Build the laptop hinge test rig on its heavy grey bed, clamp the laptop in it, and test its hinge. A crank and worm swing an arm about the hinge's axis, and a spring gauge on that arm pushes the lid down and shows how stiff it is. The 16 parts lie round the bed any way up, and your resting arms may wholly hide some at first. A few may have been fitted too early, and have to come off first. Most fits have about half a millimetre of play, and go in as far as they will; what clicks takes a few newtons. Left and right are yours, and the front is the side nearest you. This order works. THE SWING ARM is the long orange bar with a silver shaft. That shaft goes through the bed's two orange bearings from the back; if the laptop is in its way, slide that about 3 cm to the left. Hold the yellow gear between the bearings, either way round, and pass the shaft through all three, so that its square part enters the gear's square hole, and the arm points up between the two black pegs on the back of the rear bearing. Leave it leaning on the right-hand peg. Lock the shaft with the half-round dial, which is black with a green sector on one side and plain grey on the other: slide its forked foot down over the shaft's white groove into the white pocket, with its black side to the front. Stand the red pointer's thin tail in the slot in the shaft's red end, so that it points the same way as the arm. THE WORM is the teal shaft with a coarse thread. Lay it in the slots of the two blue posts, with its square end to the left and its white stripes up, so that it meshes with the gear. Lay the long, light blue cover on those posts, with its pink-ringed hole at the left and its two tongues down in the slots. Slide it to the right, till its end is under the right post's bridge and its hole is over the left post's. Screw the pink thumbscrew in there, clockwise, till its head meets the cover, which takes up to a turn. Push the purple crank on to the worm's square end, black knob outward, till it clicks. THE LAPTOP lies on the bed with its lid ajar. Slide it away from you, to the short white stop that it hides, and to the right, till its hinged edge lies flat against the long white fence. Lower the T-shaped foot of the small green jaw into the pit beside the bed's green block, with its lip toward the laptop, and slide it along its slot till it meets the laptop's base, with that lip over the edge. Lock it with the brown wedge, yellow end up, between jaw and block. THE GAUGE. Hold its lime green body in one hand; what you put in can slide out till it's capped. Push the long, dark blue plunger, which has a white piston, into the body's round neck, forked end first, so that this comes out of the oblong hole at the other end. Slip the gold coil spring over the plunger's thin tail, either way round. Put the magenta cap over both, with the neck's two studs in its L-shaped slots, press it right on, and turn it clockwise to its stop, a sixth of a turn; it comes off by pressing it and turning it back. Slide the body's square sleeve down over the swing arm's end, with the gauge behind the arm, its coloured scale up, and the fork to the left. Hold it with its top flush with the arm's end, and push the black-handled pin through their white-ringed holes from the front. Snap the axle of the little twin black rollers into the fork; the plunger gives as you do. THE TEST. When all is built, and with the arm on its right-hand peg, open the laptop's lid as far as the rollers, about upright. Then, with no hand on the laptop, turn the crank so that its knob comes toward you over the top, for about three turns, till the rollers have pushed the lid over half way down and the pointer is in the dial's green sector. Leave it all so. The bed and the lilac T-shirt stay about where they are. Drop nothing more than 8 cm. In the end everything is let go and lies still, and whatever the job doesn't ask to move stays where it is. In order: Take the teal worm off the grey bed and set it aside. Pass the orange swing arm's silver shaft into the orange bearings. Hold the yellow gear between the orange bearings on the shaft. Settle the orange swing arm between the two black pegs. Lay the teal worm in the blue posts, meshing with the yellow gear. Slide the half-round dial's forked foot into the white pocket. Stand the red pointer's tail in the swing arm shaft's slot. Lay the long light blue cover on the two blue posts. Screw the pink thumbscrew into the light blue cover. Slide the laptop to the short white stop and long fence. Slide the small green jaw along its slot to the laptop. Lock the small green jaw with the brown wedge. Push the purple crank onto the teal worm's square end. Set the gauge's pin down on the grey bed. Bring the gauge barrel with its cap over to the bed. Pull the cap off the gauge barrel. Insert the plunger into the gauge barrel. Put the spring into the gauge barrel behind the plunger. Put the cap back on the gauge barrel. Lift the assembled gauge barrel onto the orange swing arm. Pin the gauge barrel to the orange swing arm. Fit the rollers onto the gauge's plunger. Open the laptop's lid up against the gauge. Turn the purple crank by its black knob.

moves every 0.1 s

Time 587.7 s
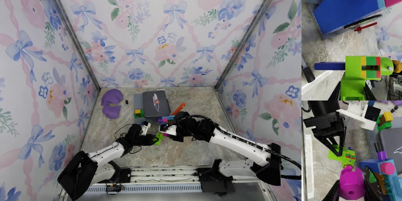C553 R528676328445580526510475596037 L513698327583550525555420475030

R496519502499502498490 L503495501
R497517502498502497490 L503494502502501497490
R498517502498502497490 L504493502502501497490
R498517501498502497490 L504493502502501497490
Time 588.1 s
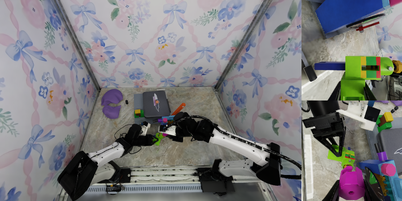C553 R527676328445579526510475596037 L513699327583551525556421476030

R498516501498502497490 L504492502502501497490
R499516501498502497490 L504492501502501497490
R499516501498502497490 L504492501502501497490
R499515501498501498490 L504492501502502497490
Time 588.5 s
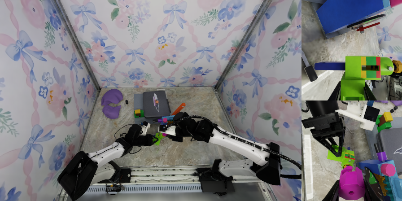C553 R527676328445579527511475596037 L512699327582551525556421476030

R499515500498501498490 L504492501502502497490
R499515500498501498490 L505492501502502497490
R499515500497501497490 L505492500502502497490
R499515500497501497490 L505492500502502497490
R499515499497501497490 L505492500502502497490
R502510499497501497490 L505492500502502497490
R505506499497502497490 L504492500502502497490
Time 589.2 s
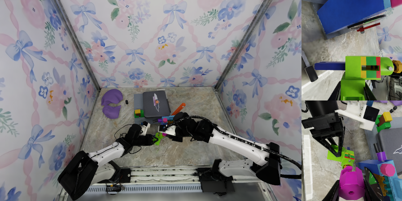C553 R527677328445579527511474596037 L512699327582551525556421476030

R507501497497501497490 L504492500502502497490
R508497496497501498490 L504493500501502497490
R511496494497501498490 L503495499
R513498494497501498490 L501498499
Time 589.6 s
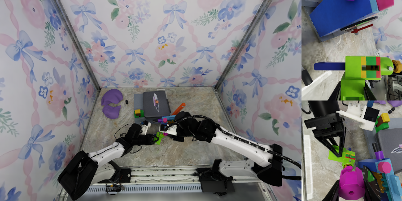C553 R528673327445579528511474596037 L514697327585546525552419473030

R512503494497501497490 L499502499
R511507495496501496490 L497505500498498503490
R509510496496501496490 L496508501498497504490
R508511497496501496490 L495508501498497504490
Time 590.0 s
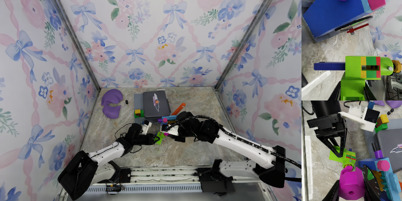C553 R529672326444578528511474596037 L515695327586545523550418471030

R507511497496501496490 L495508501498497504490
R507511497496501496490 L495508502498497504490
R507510497496501496490 L495508502498497504490
R506510498497501496490 L495508502498497503490
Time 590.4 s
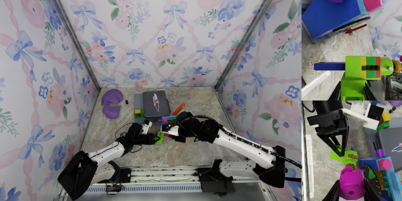C553 R530673326445579527511475596037 L516694327587544524549418470030

R505508499498501497490 L493512501497497504490
R503505500 L492516499496497505490
R501501501 L492516499496497505490
L493515499496497504490
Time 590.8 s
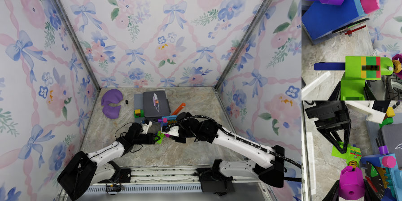C553 R531675325448581525510477597037 L515694327586544524550419470030

L494514498497498504490
L496511498497499503490
L497507498
L499504499
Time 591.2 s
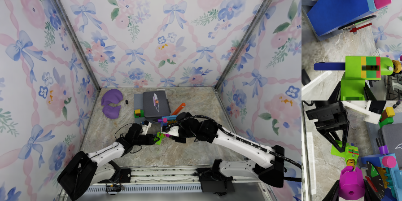C553 R531675326448581525511477597037 L514696327585547524553419473030

L499503500
hold
hold
hold
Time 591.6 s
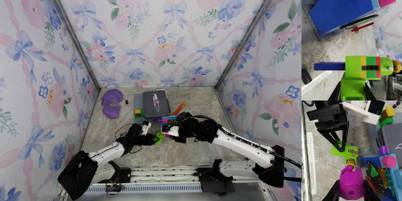C553 R531675326448581525511477597037 L514697327584548524553420474030

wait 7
R499500501
R498502501
R498504502499500501490
R498506502
R497507502
R495508500499499501490
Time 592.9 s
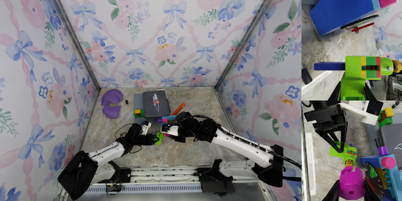C553 R530675327447581526511476597037 L514697327584548524553419474030

R495509499
R496511499
R496511498
R496512498
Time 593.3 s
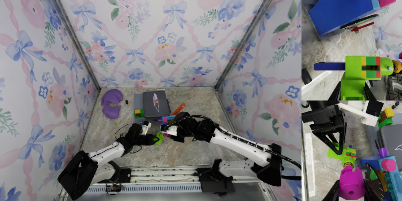C553 R529677327447581526511476596037 L514697327585548524553419473030

R495511499
R496512499
R495512499
R496512499
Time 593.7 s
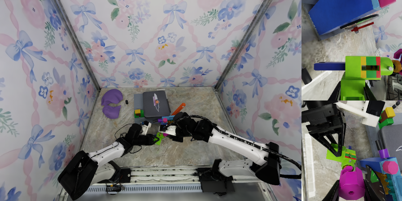C553 R528678328447581526512476596037 L514697327585548524553419474030

R495511499
R495512499
R497511498
R498509497
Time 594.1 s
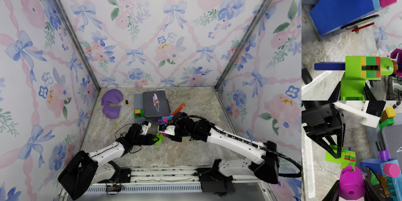C553 R527679329447581526512477596037 L514697327584548524553419474030

R499508497
R499508497
R499508497
R499508497
R499507497
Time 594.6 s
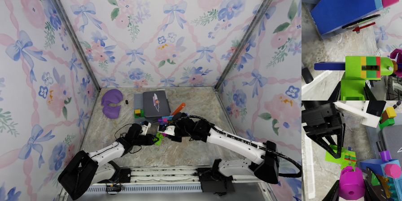C553 R527680329447580526512477597037 L513698327584549524554420474030

R500505497 L501497501
R500504497 L501497501
R500503497 L501497501
R500503498 L501497501
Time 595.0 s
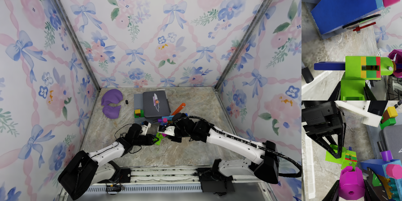C553 R527681329446581526512477597037 L513698327584549524554420475030

R500500500500500500490 L501497501
R500500500 L501497501
L501497501
L501497501
R501499498500499499490 L501497501
R502499497501498499490 L501497501
R502500497 L501497501
R502501497 L501497501
R502501497 L501497501
R502501497 L501497501
R503500497 L501497501
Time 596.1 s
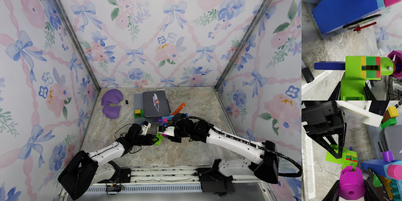C553 R527681328446580525511477597037 L513698327584549524554420475030

R503500497 L501497501
R503500497 L501497501
R503500497 L501497501
R503500497 L501497501
R502496499
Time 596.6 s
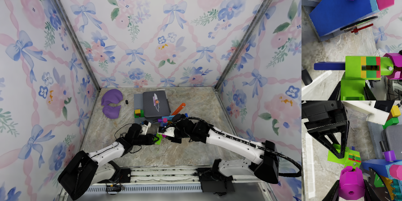C553 R527682328447581525510477597037 L514697327585547525553419473030

R502496499
R502497499 L499502499
R501498500 L499502499
L499503499
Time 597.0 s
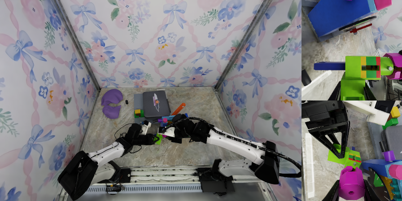C553 R527682328447581525510476597037 L514696327585547524552419473030

L499503500
L499503500
L499503500
L499503500
L499502500
R499497502 L499502500
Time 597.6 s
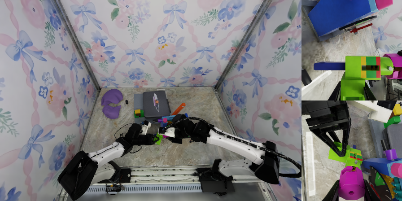C553 R528682327448582524509477597037 L514697327585547524552419473030

R498496502 L499502500
R498496502 L499502500
R498496502 L499502500
R498496502 L499502500
R498497502 L499502500
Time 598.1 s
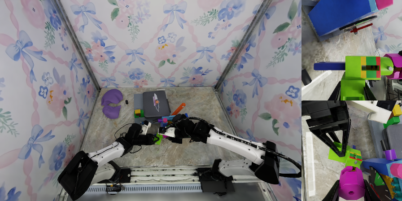C553 R528682327447582524509477597037 L514697327585547524553419473030

R498498501 L499502500
R499498501
R499498501
R499498501
R499497503
R498496505
R499496505
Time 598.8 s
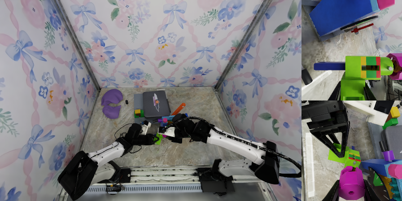C553 R527681328447581525509476597037 L514697327585548524553419473030

R500499503
R501503502
R501503501
R501503501
R501503501
R501503501
R501503501
R500503501
R500503500
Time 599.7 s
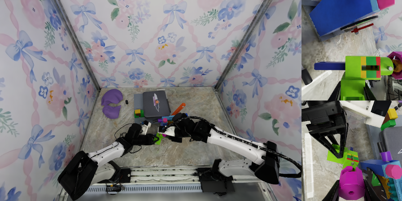C553 R527680328446580525509476597037 L514697327585548524553419473030

R500503500
R500502500
R500502499
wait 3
R500502497
R500503496
R500504496
R500505498
R500506498
R499507499
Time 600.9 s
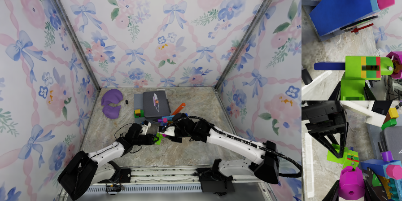C553 R527681328447581525509476597037 L514697327585548524553419473030

R498508499
R497508500
R497509500
R497508500
